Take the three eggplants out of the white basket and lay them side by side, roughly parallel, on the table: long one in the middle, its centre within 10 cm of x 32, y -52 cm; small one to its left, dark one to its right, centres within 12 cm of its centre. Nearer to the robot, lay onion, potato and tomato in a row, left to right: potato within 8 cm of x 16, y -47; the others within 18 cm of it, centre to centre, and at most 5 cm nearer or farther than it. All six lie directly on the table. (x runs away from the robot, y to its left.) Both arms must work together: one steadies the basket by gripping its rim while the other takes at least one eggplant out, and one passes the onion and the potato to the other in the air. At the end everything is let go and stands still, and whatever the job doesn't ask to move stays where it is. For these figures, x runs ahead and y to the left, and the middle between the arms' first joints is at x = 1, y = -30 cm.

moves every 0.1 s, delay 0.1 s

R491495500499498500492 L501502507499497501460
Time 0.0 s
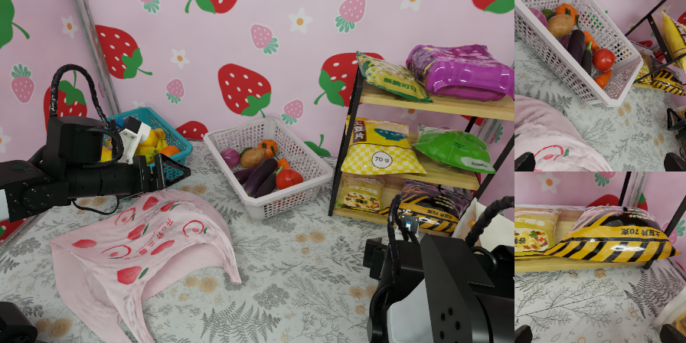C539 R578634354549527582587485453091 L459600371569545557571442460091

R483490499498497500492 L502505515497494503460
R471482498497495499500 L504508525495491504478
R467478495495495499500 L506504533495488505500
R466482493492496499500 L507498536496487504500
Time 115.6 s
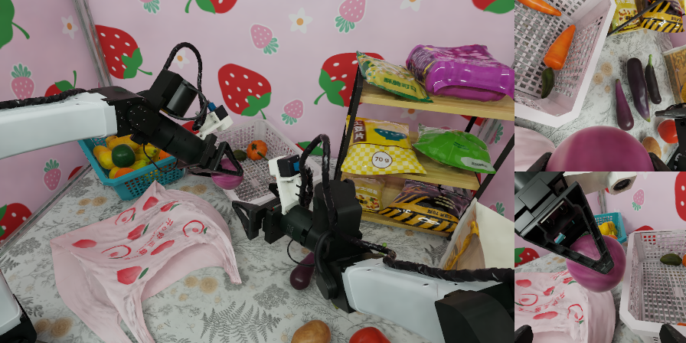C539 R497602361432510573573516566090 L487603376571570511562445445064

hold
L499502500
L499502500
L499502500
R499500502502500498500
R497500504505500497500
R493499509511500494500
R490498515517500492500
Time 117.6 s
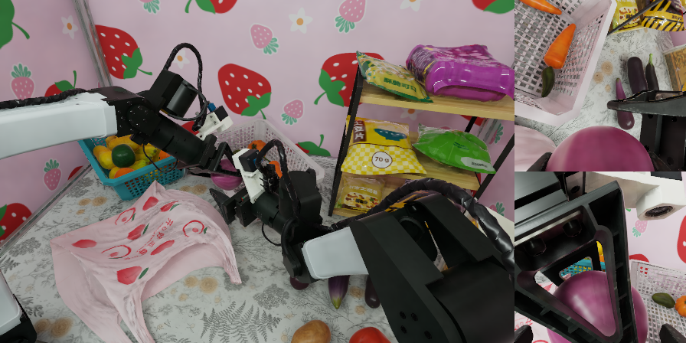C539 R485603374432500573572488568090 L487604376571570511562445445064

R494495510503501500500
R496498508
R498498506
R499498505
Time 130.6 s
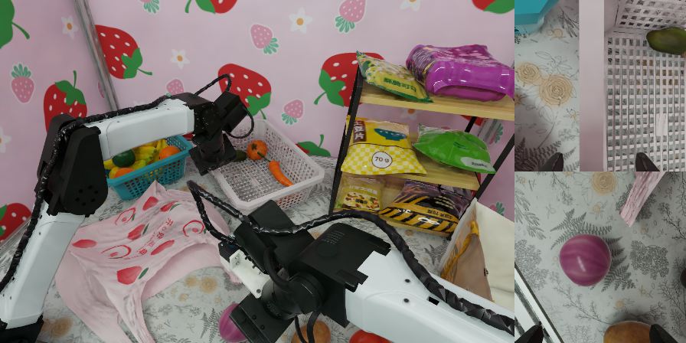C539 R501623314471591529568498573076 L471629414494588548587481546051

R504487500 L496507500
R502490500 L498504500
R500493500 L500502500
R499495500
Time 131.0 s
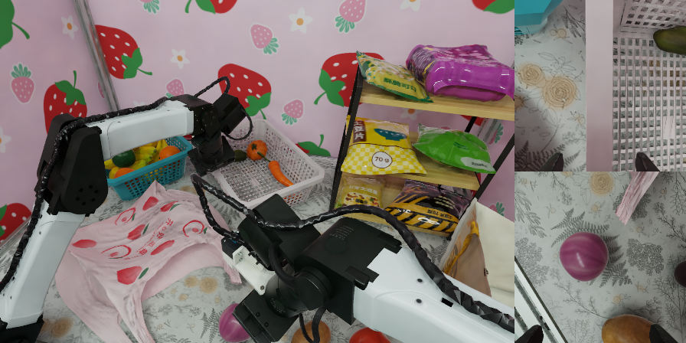C539 R502620313471591529568498573076 L470631414493588547587482546051

R499495501
R499494501
R498494502
R498495502
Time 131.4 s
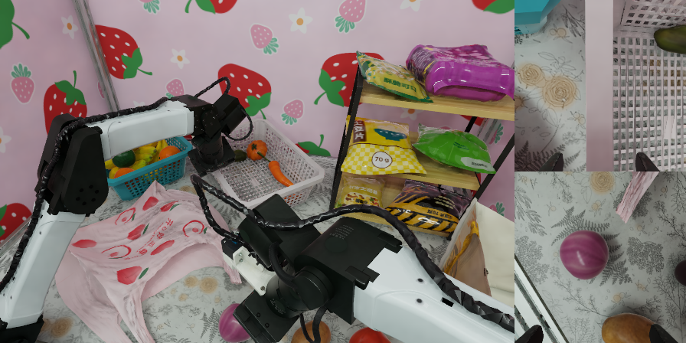C539 R502620313472591529568498573076 L470631414493588546587483546051

R499497501
hold
hold
hold
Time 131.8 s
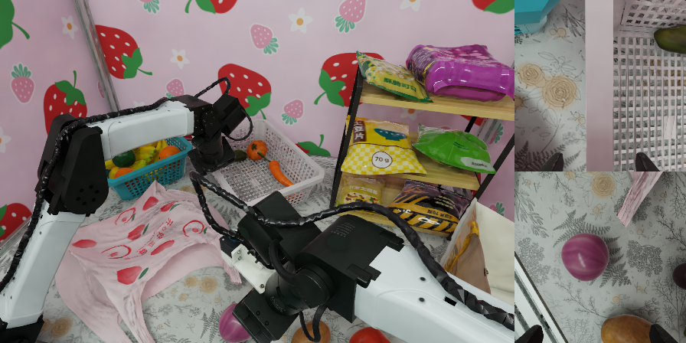C539 R502619313471591529567498574076 L470631414493588546587483546051

L500500500500499500462
L500500500500499500462
L500499500500499500481
hold
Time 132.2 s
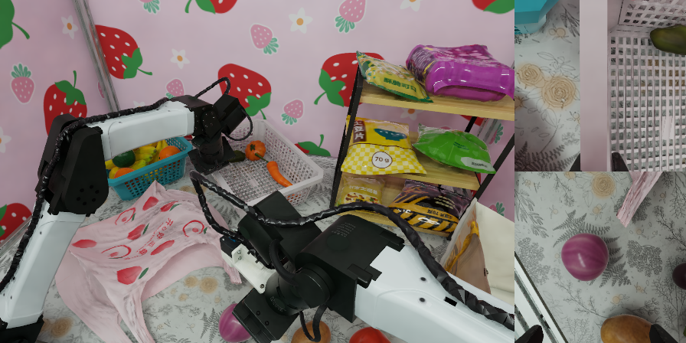C539 R502619313471591529567498574076 L470631414493588546587482546017

hold
hold
L504499502500500500506
L508499504500501500500
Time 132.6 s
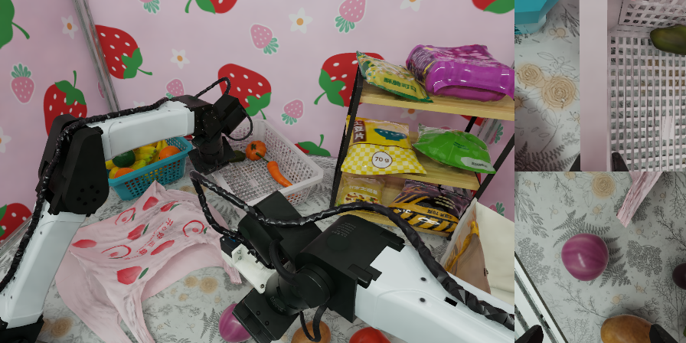C539 R502619313471591529567498574076 L470631414493588546587483546017

L511499506
L511499506500502500500
L510499505
L507500503
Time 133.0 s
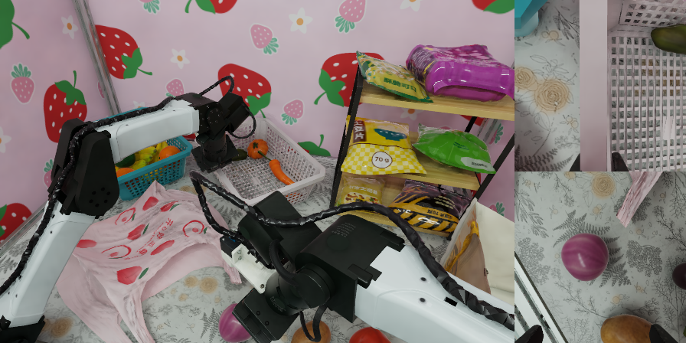C539 R502619313471591529567498574076 L472631417492589546587483546017

L508499502
L510500502500503499500
L512499503500503499500
L511500502501503499500
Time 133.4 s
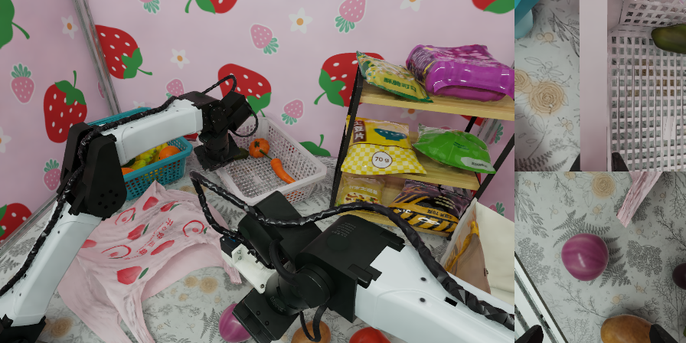C539 R502619313471591529567498574076 L473631418492589546587484546017

L509500501
L508500499
L508500499
L508500499
L508500499
L508500499
L507500499
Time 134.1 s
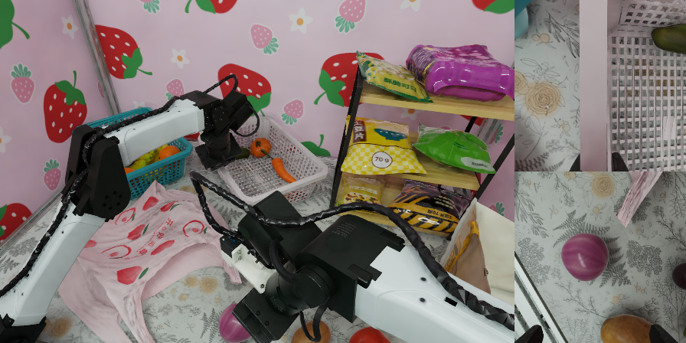C539 R502619313471591529567498574076 L474631418493589546588484546017

L505500500
L502500501
hold
hold
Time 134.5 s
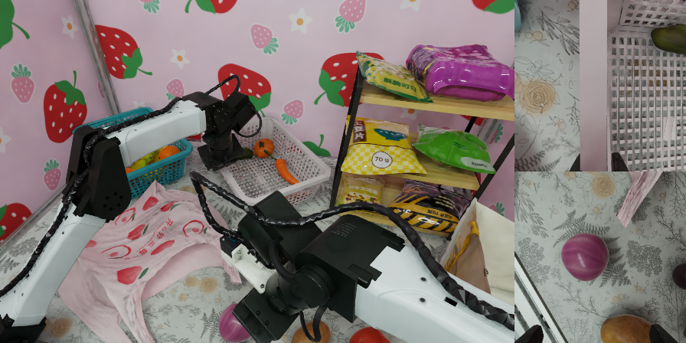C539 R502619313471591529567498574076 L476631418494588547588483544017

hold
hold
hold
hold
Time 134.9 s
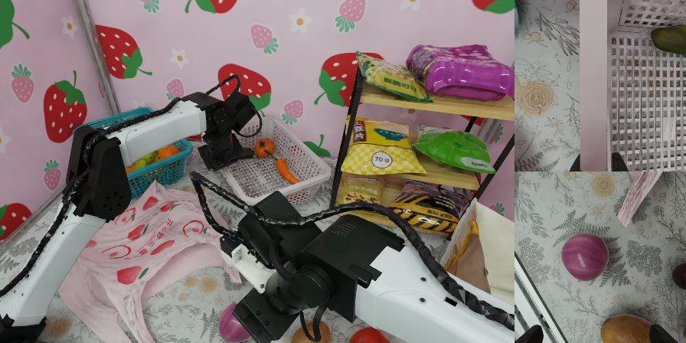C539 R502619313471591529567498574076 L476631418494588547588483543017

L502500499
L505500499
L505499499
L504499499
L503500499
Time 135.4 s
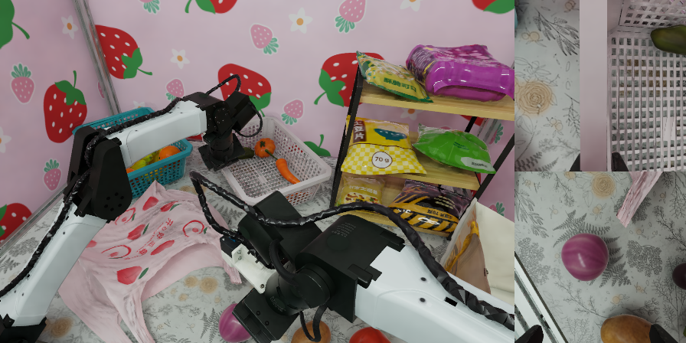C539 R502619313471591529567498574076 L476631419494588547588483543017

L503500499
L503500499
L503499499
L502500499
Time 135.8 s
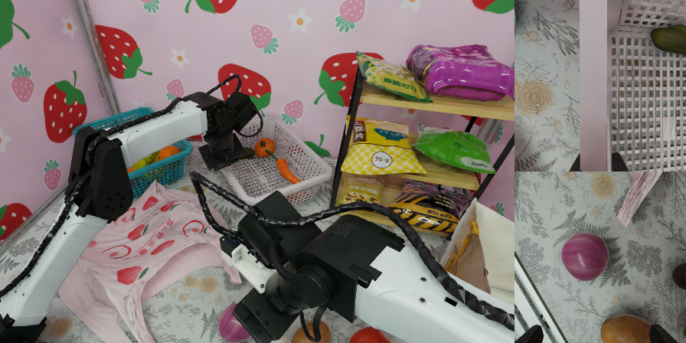C539 R502619313471591529567498574076 L477631419494588547588483543017

hold
hold
hold
L500499499499500500534
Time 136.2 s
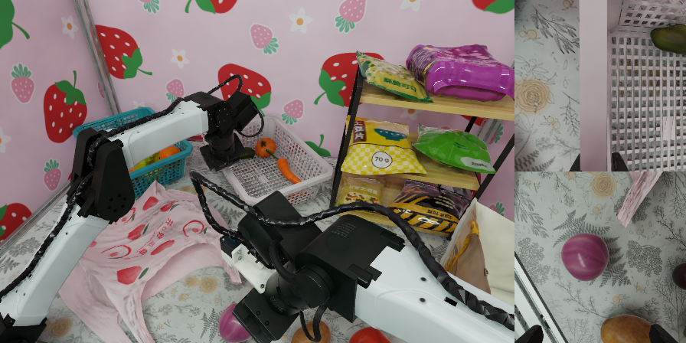C539 R502619313471591529567498574076 L477631419494588547588482544017

L500499499499500500534
L498499499500500501519
L494499500
L493499501
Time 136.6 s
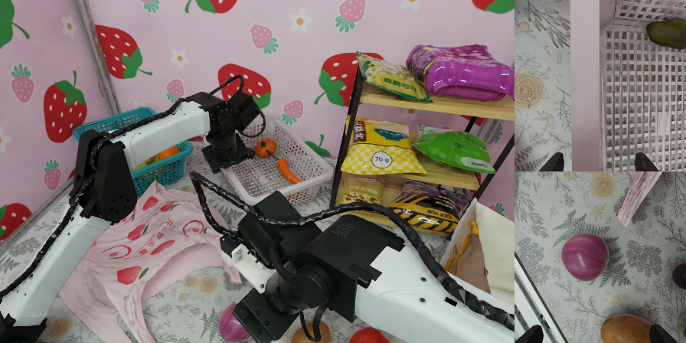C539 R502619313471591529567498574076 L479631418496589546588481544050

L494498501
L494486499
L494475497
L492454491503500500500
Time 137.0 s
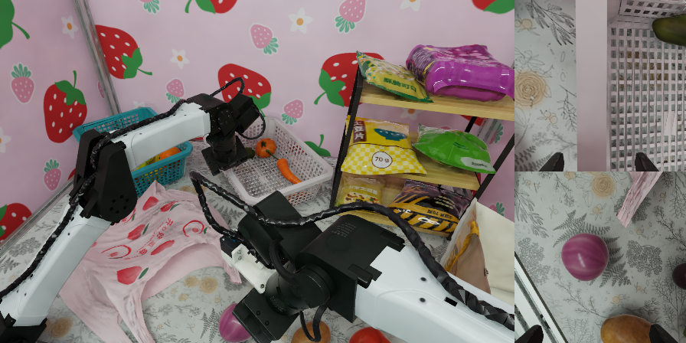C539 R502619313471591529567498574076 L478632417495589545588483544050

L491434488505500498500
L483438484505500499500
L477447482504500499500
L473460483503500500500
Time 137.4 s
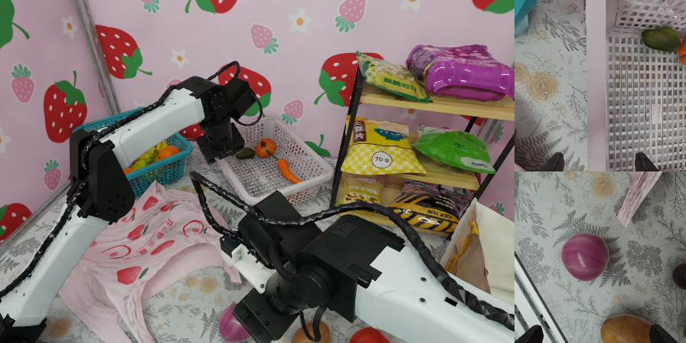C539 R502619313471591529567498574076 L476621414496589546588482544050

L478468491504500499500
L485476497505500498500
L487484500504500499500
L488487500503500499500
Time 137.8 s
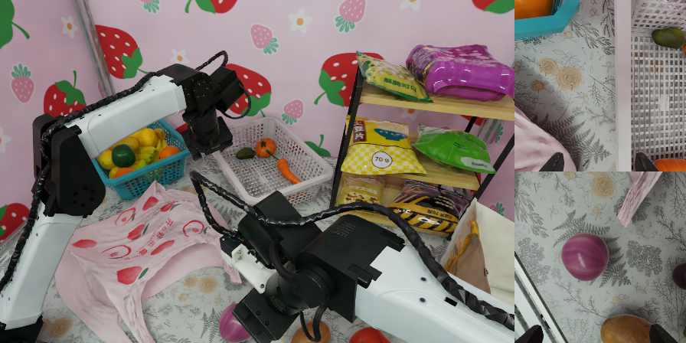C539 R502619313471591529567498574076 L470614408495589545588483543050

L489486500504500499500
L490485500504500499500
L490484500504500499500
L490483501504500498500
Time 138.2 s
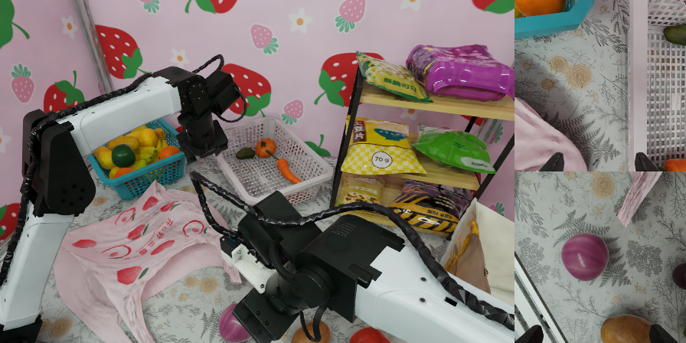C539 R502619313471591529567498574076 L467615406494590543589485544050

L490485501503500499500
L492485503504500498500
L495485504504500498500
L496486503504500498500
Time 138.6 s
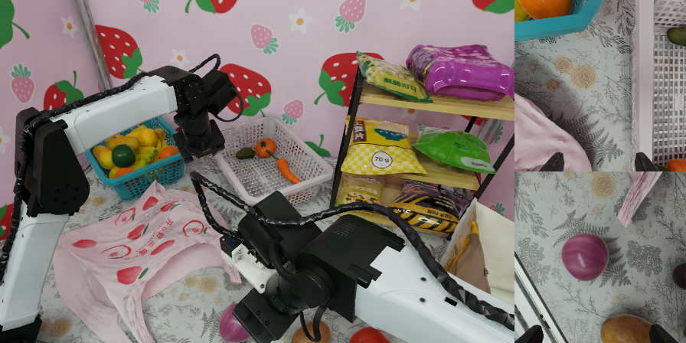C539 R502619313471591529567498574076 L466615406493590543589486544050

L497485503504500498500
L497485503504500498500
L497486503503500498500
L497491503
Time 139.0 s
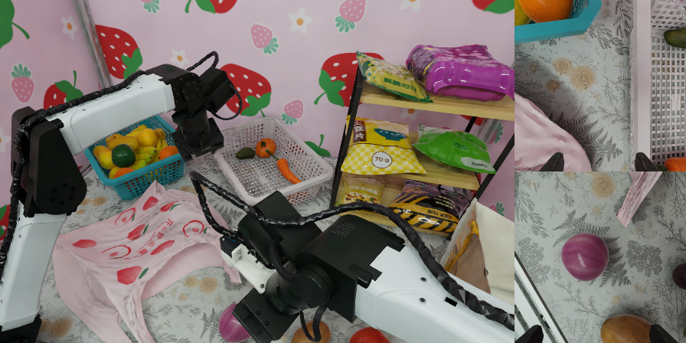C539 R502619313471591529567498574076 L465613406494589545589484544050

L499497502
hold
hold
hold
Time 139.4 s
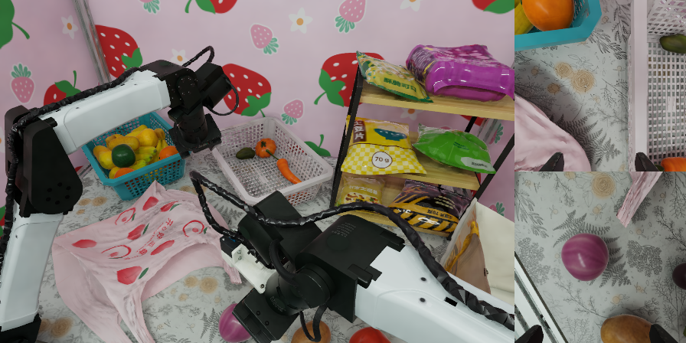C539 R502619313471591529567498574076 L464611406495589546588482544050

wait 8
L500502500
L500502500
L500502500
L500503500
L500503500
L500503500
L500503500
L499503500
L499503500
L500503500
L500503500
L500502500
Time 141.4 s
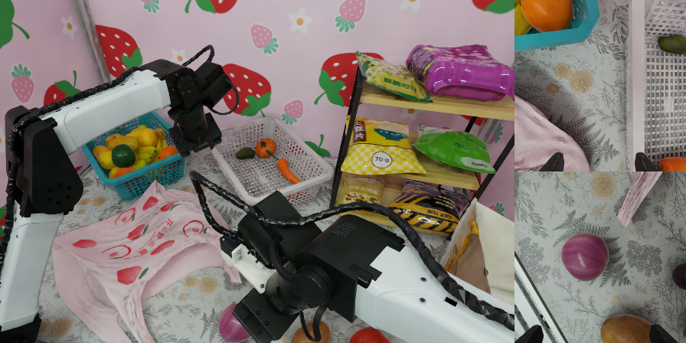C539 R502619313471591529567498574076 L465611407495589546588482544050

done
